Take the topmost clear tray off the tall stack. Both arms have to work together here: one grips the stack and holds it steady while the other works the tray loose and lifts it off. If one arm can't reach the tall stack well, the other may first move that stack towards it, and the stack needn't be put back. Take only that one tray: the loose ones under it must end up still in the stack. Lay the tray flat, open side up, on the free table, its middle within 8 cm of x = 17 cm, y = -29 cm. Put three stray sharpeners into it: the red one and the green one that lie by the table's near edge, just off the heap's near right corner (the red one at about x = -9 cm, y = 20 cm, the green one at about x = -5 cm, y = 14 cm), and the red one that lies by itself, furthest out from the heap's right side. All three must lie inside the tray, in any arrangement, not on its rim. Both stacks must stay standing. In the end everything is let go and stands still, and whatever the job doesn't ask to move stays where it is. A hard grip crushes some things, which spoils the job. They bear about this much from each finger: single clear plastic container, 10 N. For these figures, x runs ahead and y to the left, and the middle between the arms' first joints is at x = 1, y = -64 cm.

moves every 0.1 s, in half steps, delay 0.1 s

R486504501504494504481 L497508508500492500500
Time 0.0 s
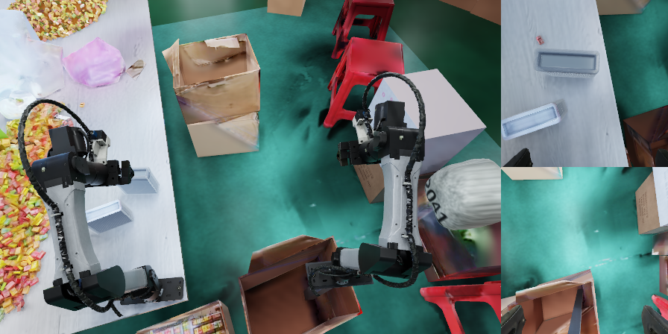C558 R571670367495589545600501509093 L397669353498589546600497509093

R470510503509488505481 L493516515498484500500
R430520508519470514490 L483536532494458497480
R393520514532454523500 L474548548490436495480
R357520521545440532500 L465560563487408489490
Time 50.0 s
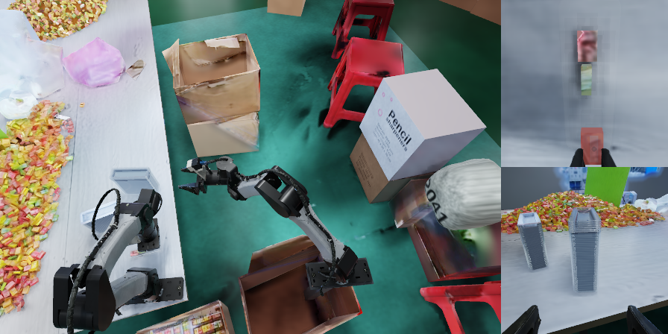C558 R427721378400503501501502600070 L407735320484599496475500597015

L500542496
L500534500
L500526500
L500520498
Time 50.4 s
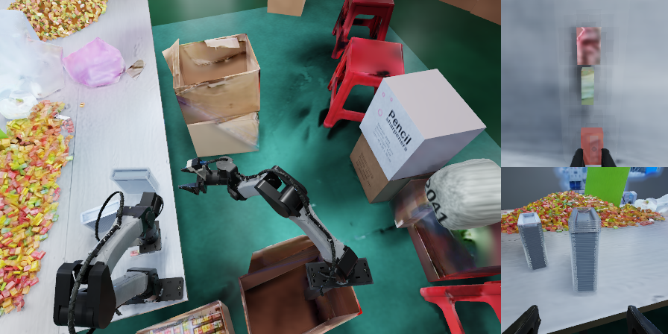C558 R427721378400503501501502600070 L407739320484599496475500597015

L500516496
L499516492496504500514
L499516490496504500507
L499516490494504501500
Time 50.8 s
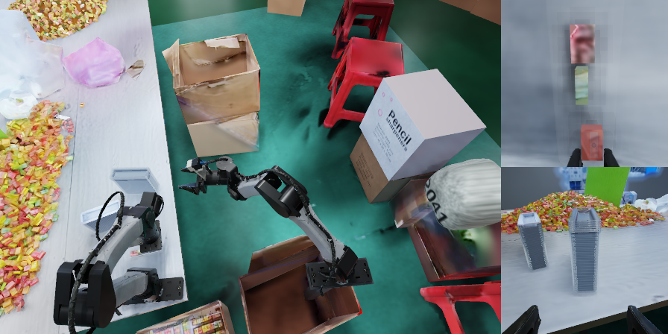C558 R427721378400503501501502600070 L407740320484599497475499597025

L501512492
L500500498
L500492500
L494482497502500496500
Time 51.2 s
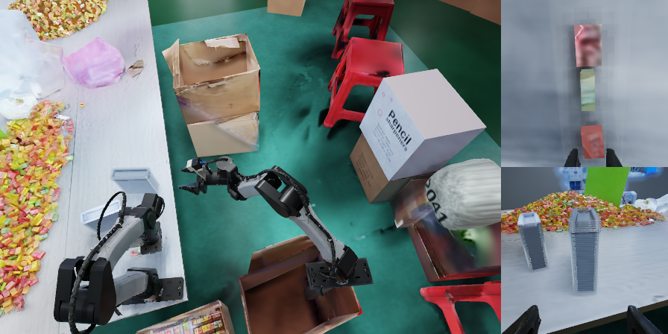C558 R427721378400503501501502600070 L407741319484599495476501597022

L486472495501500494500
L471470491503500488500
L463474489504500480500
L461480487504504476500
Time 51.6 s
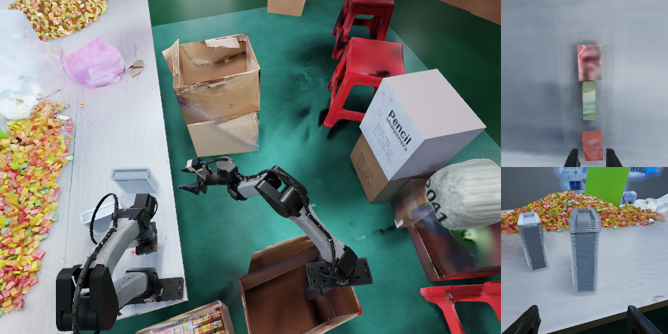C558 R427721378400503501501502600070 L402738318487599496473500596022

L463484489506510473500
L478486496506514475500
L486486503508514481500
L499486510507514487500
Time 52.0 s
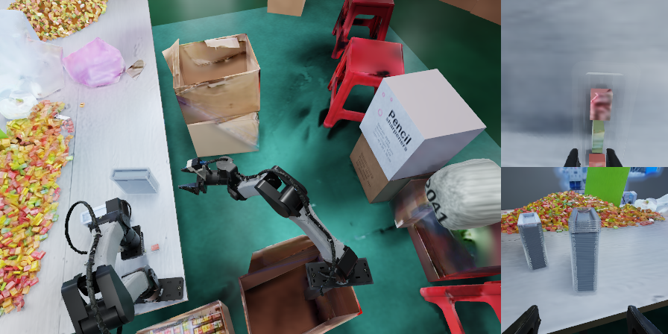C558 R427721378400503501501502600070 L396738315497600497473502596022

L503488512505510490500
L503488512505504493500
L503488512505500493500
L501488510506498495500
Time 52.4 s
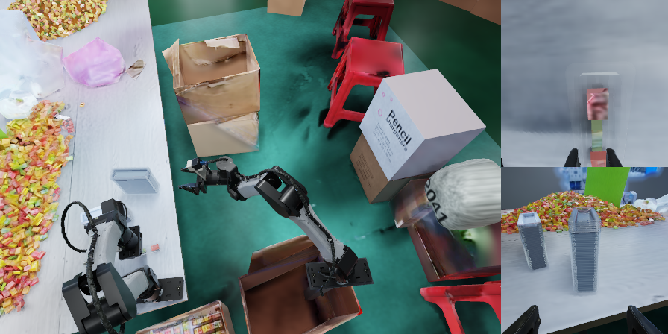C558 R427721378400503501501502600070 L396738315500600497478502597022

L501488510506498495500
L501490510
L501494506
hold
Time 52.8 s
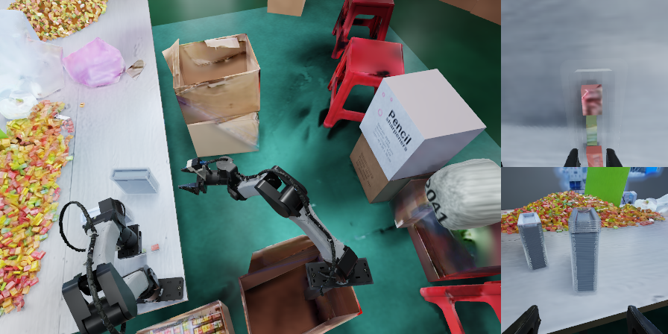C558 R427721378400503501501502600070 L396737316501600499477501597022

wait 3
L498506500
L498510500
L498522500
L498532500
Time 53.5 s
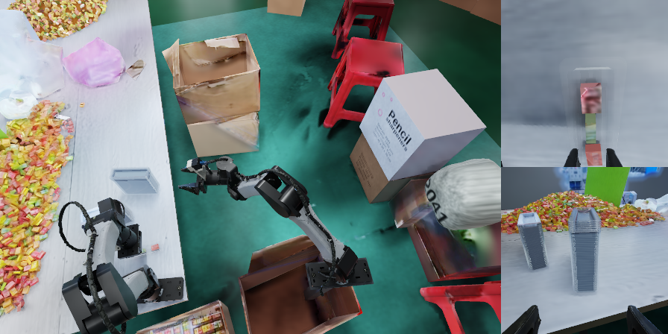C558 R427721378400503501501502600070 L396737317501600500477500597022

L500536496
L501532494
L502522496
L502518498
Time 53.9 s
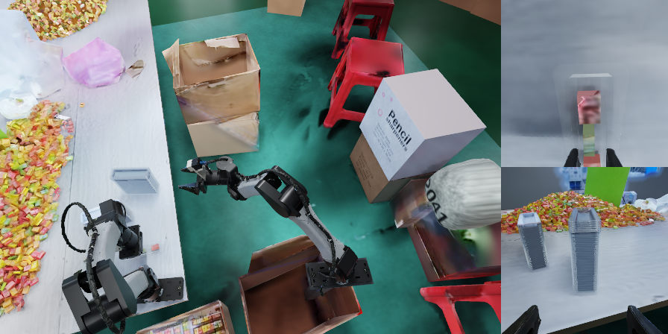C558 R427721378400503501501502600070 L396739317501600501477500597022

L501516494
L503516492
L503516492496500500493
L505516491496500500493
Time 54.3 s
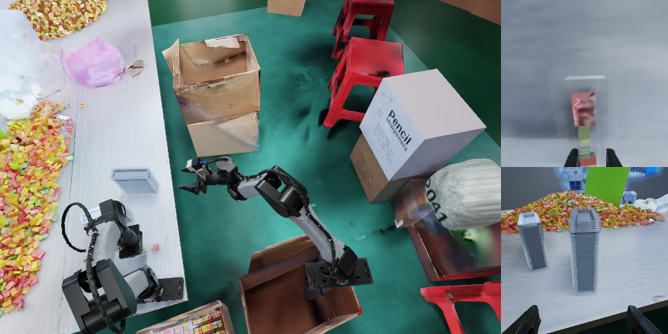C558 R427721378400503501501502600070 L396740317501600501477499597019

L503512494496500500488
L500506496498500500491
hold
hold
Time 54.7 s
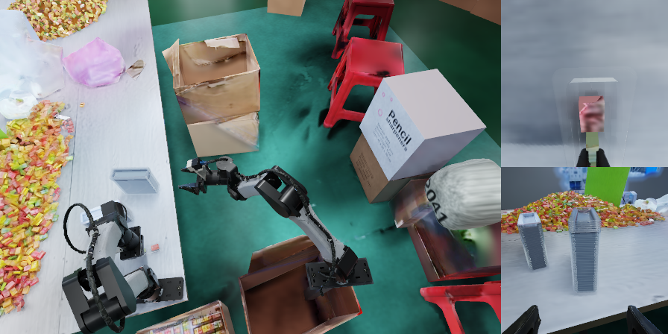C558 R427721378400503501501502600070 L396741316502600500477501597007

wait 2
L500500498
hold
L501498494
L501498490
L501498488
L503500486
L503500486
L503500486
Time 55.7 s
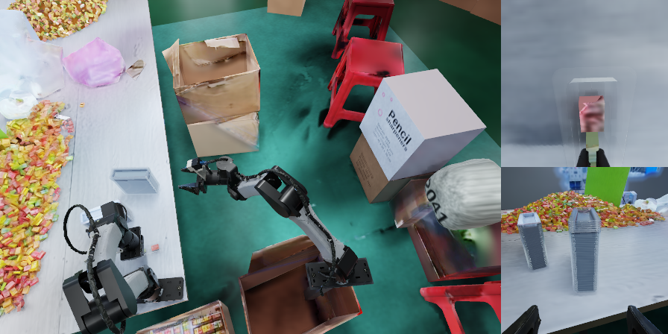C558 R427721378400503501501502600070 L396741316501600501477499597007

L503500486
L503500486
L503500486
L503500486
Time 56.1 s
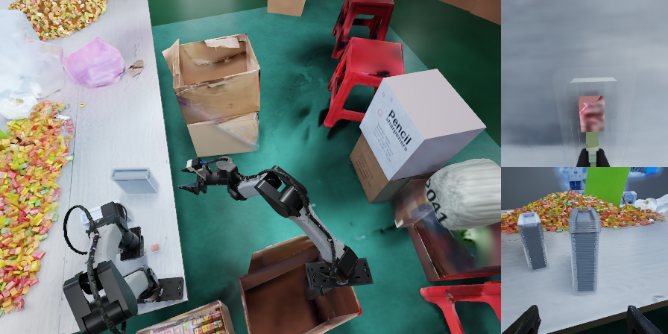C558 R427721378400503501501502600070 L396741316501600501477499597007

L503500488496500498516
L503502490496500498515
L503500494498500500510
L500496502
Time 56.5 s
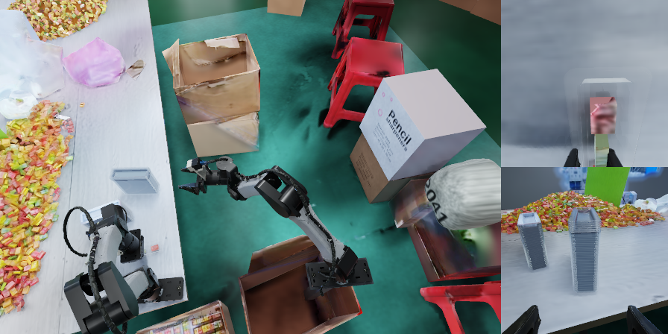C558 R427721378400503501501502600070 L397742314501600498477502597022

L499496506
L499496506
L499498506
L499498506
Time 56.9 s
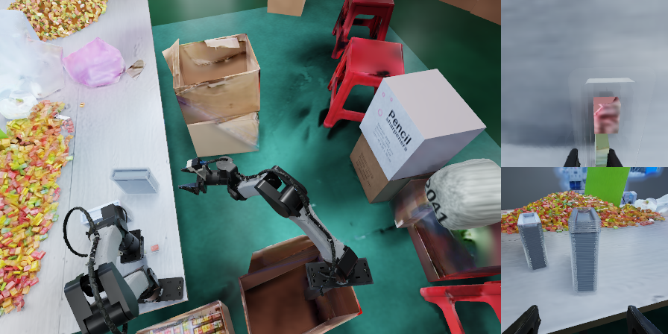C558 R427721378400503501501502600070 L396741314501600500477501597022

L499498506
L499498506
L499498506
L499498506
L499498506
L499498506
L498498504
L498498504
L498498504
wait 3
L498498504
L499498506
L499500508
L501502506
L501502506
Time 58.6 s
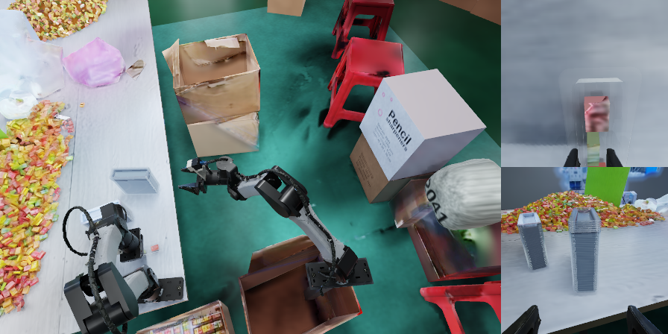C558 R427721378400503501501502600070 L396741315500600500477500597022

hold
hold
hold
hold
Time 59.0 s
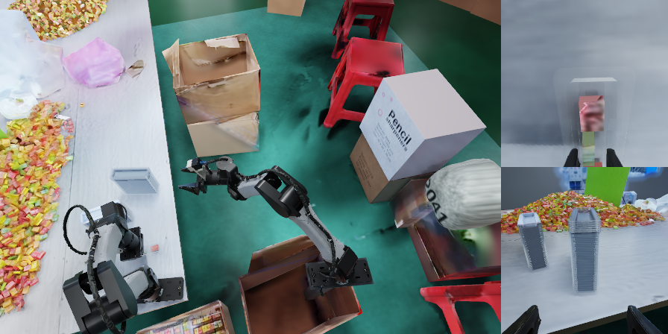C558 R427721378400503501501502600070 L396741316500600500476500597022

hold
hold
L500500498500502498493
L500500500500502498493
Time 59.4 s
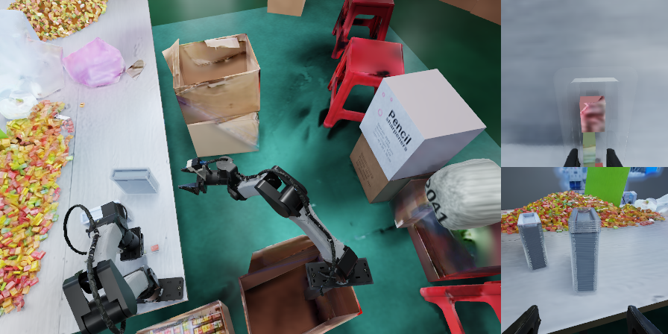C558 R427721378400503501501502600070 L396741316501600500476500597019

L500500500500502498488
L502500500500502498491
hold
hold
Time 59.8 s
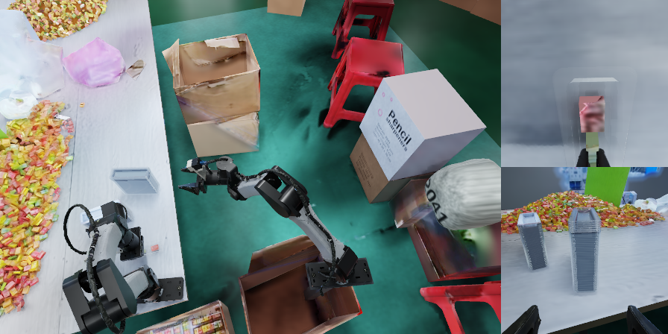C558 R427721378400503501501502600070 L396741316501600500477501597007

hold
hold
L500498498
L500496498
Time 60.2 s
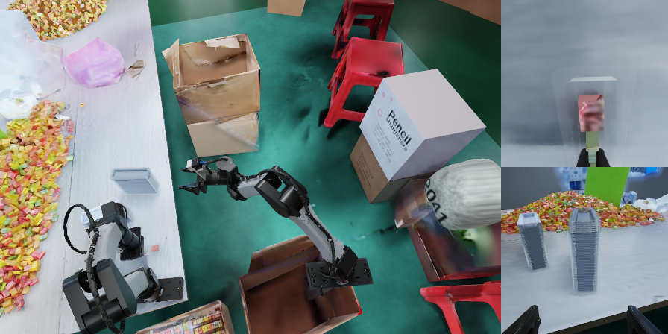C558 R427721378400503501501502600070 L396741316501600500478501597007

L499494494
L501492492
L503492488
L503494488
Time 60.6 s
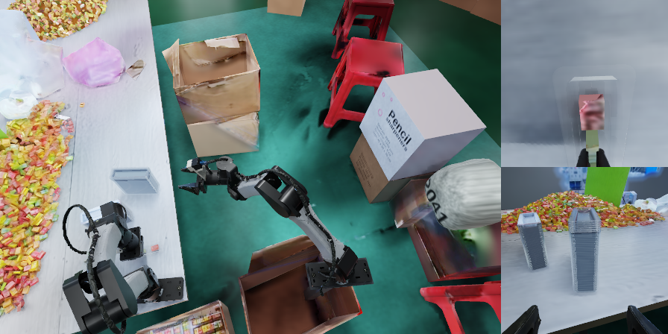C558 R427721378400503501501502600070 L396741315501600500478500597007

L501496490
L501500492
L501500494
L501500494
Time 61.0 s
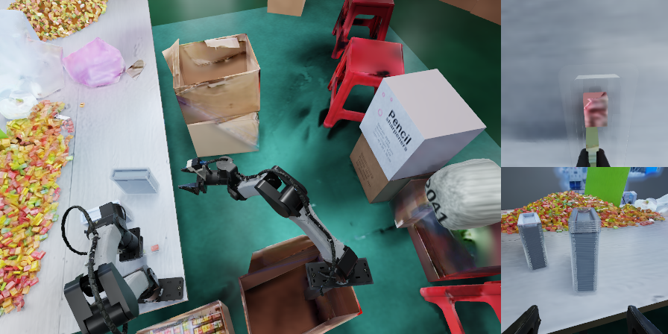C558 R427721378400503501501502600070 L396740315501600500478500597007

L501500494
L502500496
hold
hold
hold
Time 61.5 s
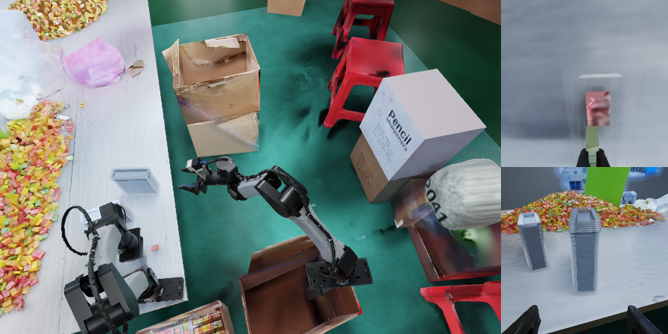C558 R427721378400503501501502600070 L397740315502600500478500597007

hold
L500502498
L500502496
L502506496
L501508494
L501512494
L501512494
L500512496
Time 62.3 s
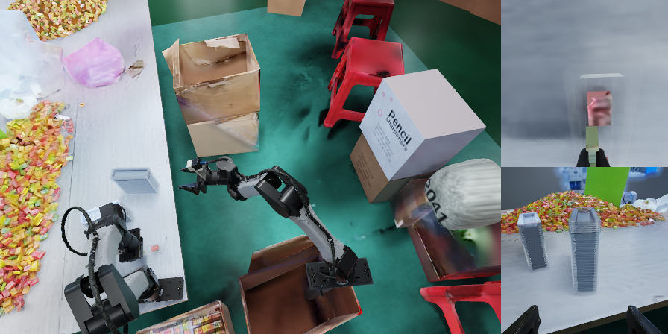C558 R427721378400503501501502600070 L397740314502600500478501597007

L500510496
L500508496
L500508496
L500508498
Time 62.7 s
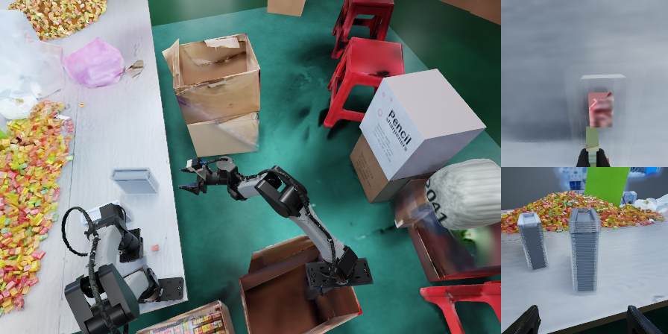C558 R427721378400503501501502600070 L397741314502600500477500597007

L500506498
L500504498498500502515
L500504500498500502515
L500502500498500502510
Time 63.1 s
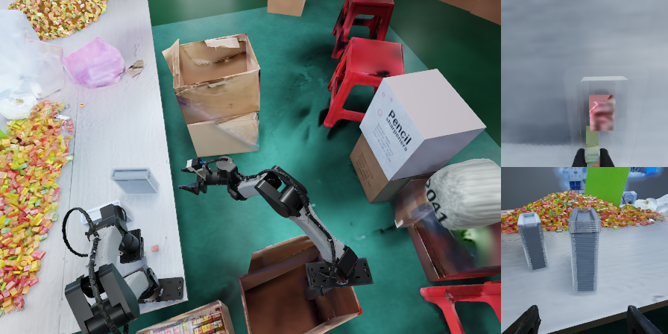C558 R427721378400503501501502600070 L397741314501600500477500597021

hold
L498500502
L498500504
L497500512
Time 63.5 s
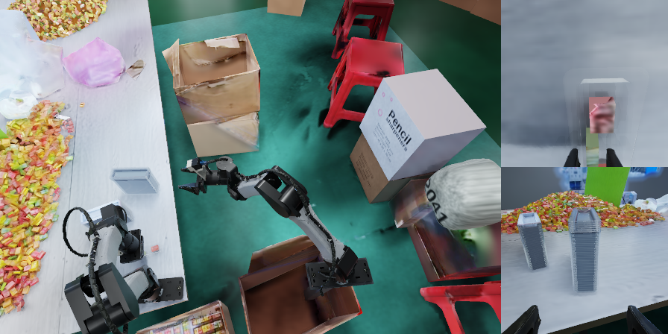C558 R427721378400503501501502600070 L397742314501600499477501597022

L496496520
L492494527
L489488533
L489486535506498503500
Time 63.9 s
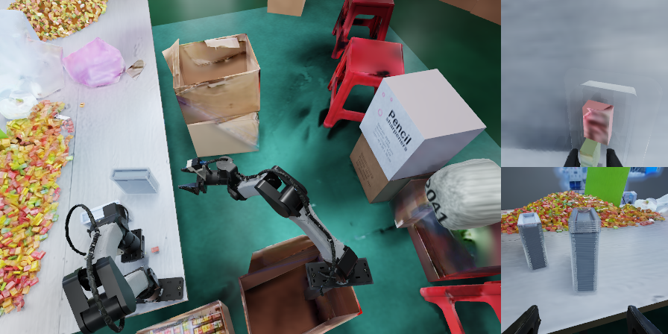C558 R427721378400503501501502600070 L397743315502600496477504597022

L491486531506498503500
L492488523506498501500
L494490519
L493490517
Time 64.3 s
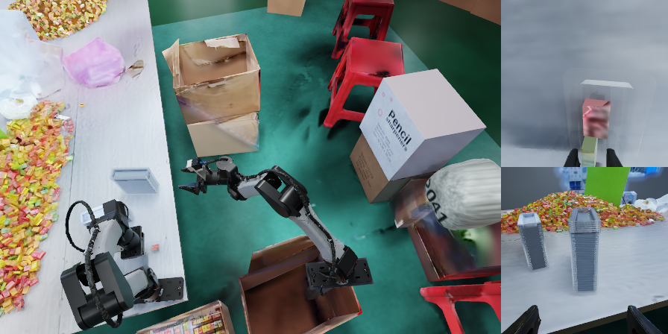C558 R427721378400503501501502600070 L396742317502600497477503597022

L495490516
L495490514
L495492512
L499496508
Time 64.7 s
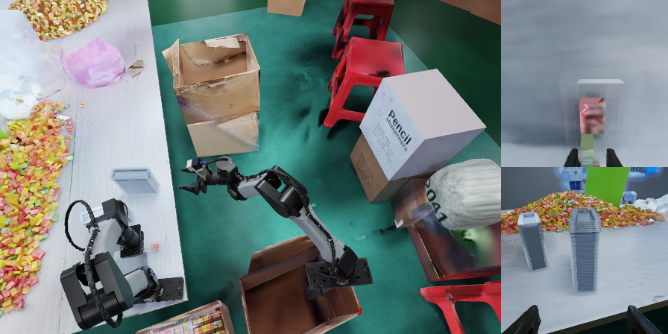C558 R427721378400503501501502600070 L396741318501600499477501597022

L500498504
hold
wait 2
L502500500500500500508
L502500500500500500508
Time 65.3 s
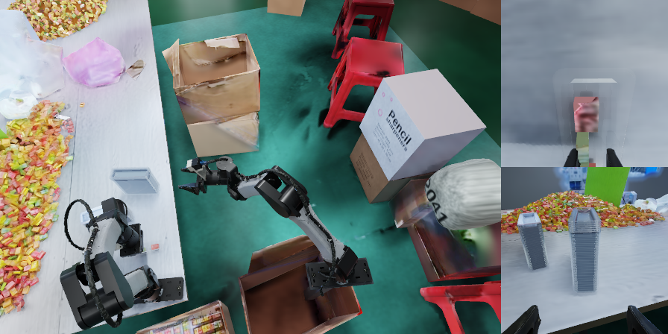C558 R427721378400503501501502600070 L395741319501600499477501597026

L500500500500500500505
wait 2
L500502500
L500504500
L500508500
L500508498
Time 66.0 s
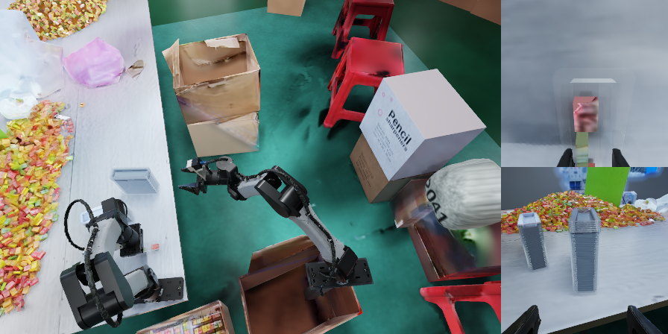C558 R427721378400503501501502600070 L395741319501600500476500597030

L502510498
L502508496
L503508494
L503508492
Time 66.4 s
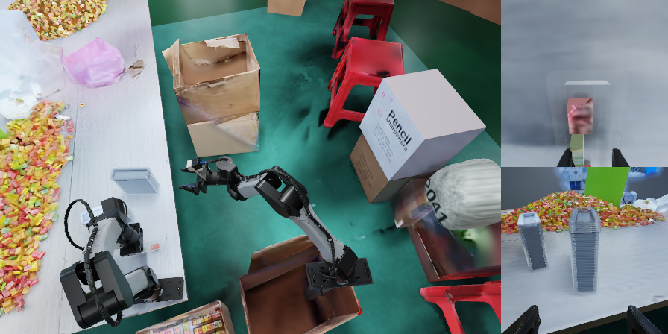C558 R427721378400503501501502600070 L395741319500600501476500597030

L503508492
L503508492
L503506492
L503504494
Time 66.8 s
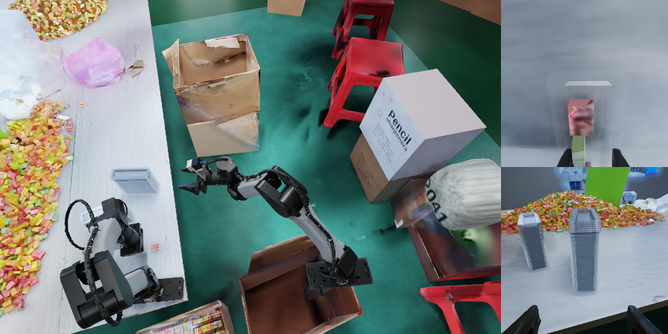C558 R427721378400503501501502600070 L395742319500600500476500597030

L503504494
L504504496
L501502494
L501502494
L502502496
L504502496
L504502496
L502502496
L502502496
L502502496
L502500496
L502500498
L500496504
L499494508
L497490512
L498488518
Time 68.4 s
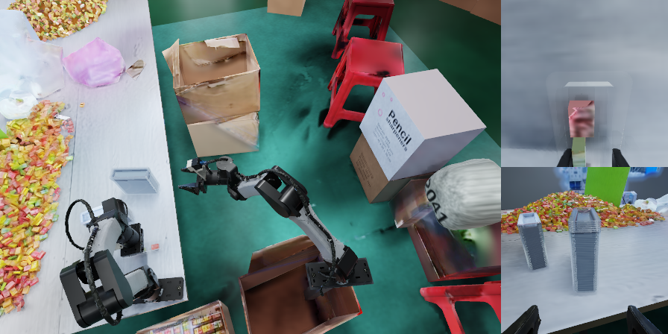C558 R427721378400503501501502600070 L395742319501600499477501597030

L496488518
L496488520
L496488520
L496490518
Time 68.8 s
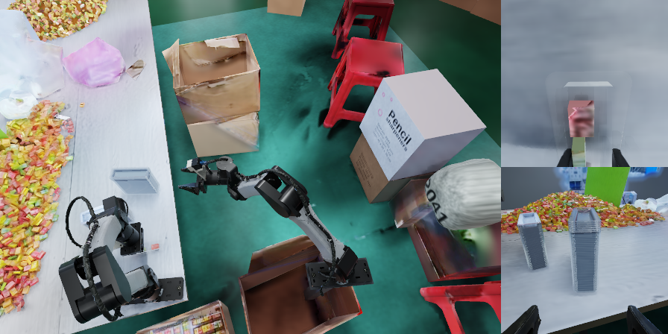C558 R427721378400503501501502600070 L395742319501600497477503597030

L496490518
L496490518
L496490518
L496490518
L495490516
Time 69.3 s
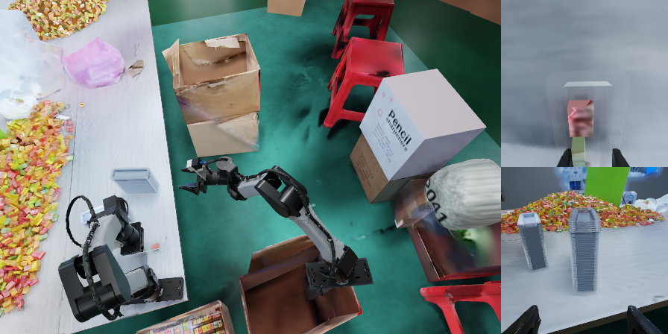C558 R427721378400503501501502600070 L395742320502600497477503597030

L493490515
L493492511
L495496507
L496498502
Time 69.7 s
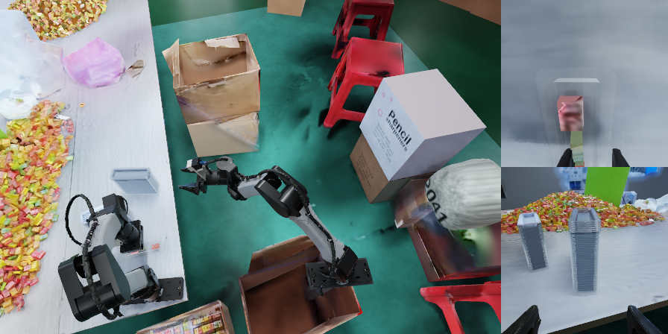C558 R427721378400503501501502600070 L395741321501600499477501597030

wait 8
L500498500498502504500
L502500498499502506500
L501500490497502514500
L503502484494502521500
L504510476492500523500
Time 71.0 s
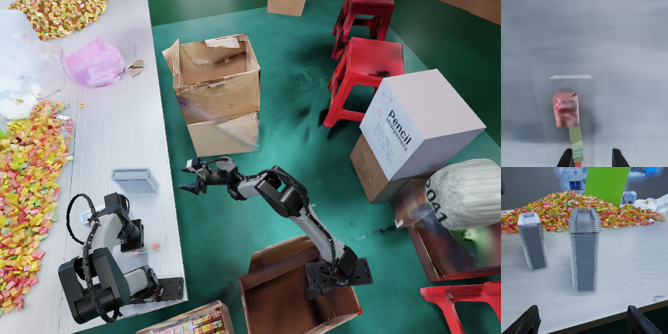C558 R427721378400503501501502600070 L395739323496600501480498598030

L505518467488498523500
L501520466488494519500
L498518472491494515500
L494514478493494511500
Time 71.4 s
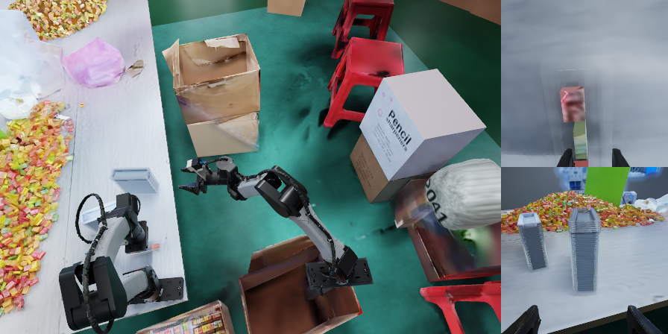C558 R427721378400503501501502600070 L397740321487599498481499598030

L496512480495496507500
L496510482494496505500
L498512482494498503500
L500512482494498503500
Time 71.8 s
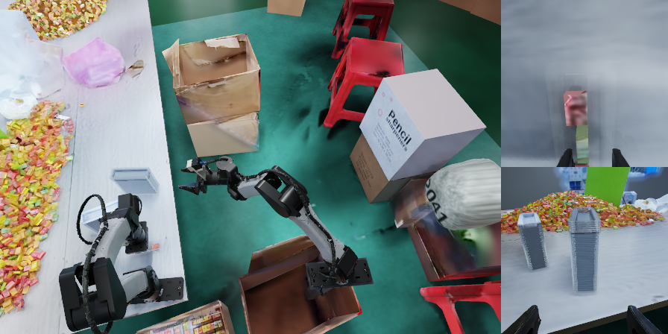C558 R427721378400503501501502600070 L396741320485599498479499598030

L501510486494500503500
L499506492496500500493
L499504494498500500493
L501504494498500500486
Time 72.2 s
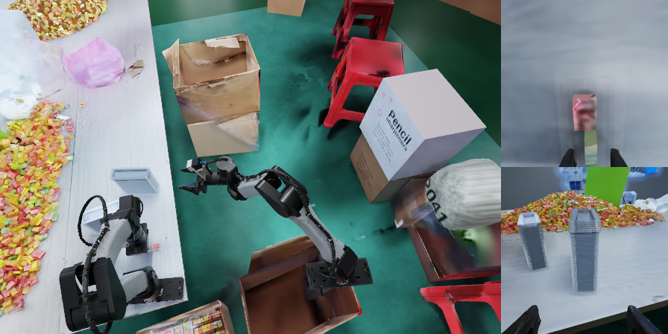C558 R427721378400503501501502600070 L396742319484599497479500598024

L501504494498500498486
L502500496498500498488
L500498500498500500494
hold
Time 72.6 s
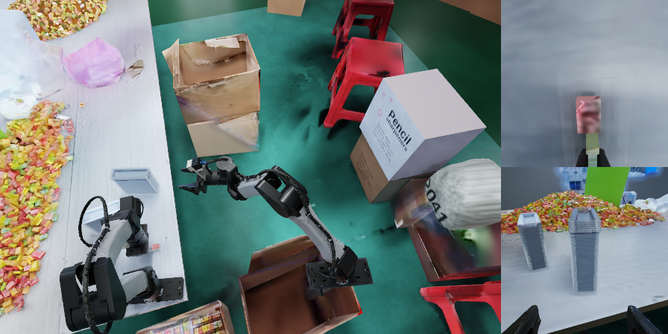C558 R427721378400503501501502600070 L396742318484599496479501598007

hold
hold
hold
L502496498496500498500
L502494496494500499500
